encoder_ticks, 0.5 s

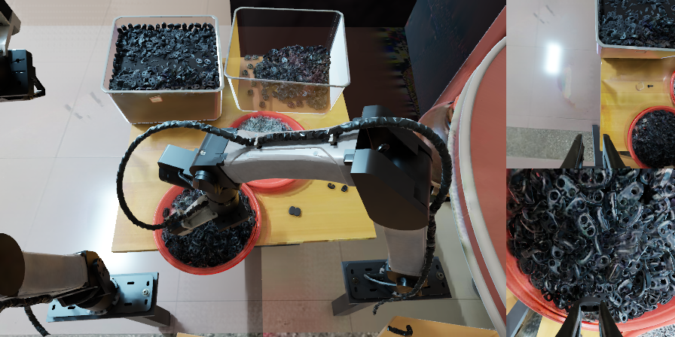R joints 69 114 85 -61 0 -43, 137 46 63, 1 0 -100, 93 37 1, 18. L joints 14 77 98 -83 7 10, 277 347 314, 48 -1 -88, 2 -100 2, 20. Camera -121 5 714, 50 -3 -87, -6 -100 0
2830,3347,3019,1353,2051,1556,18,2204,2925,3157,1105,2127,2166,20

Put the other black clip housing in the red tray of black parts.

2840,3381,3033,1372,2051,1578,32,2204,2925,3157,1105,2127,2166,20
